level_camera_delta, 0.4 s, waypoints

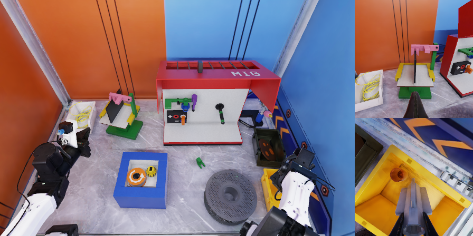R 413 776 314, 31 93 21, 54 1 -84, 25. L -329 616 463, 25 8 96, 97 1 -25, 0. Camera 873, 0 76 65, 100 0 0

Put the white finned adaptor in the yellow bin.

R495504493497500503489 L500500500500500501500
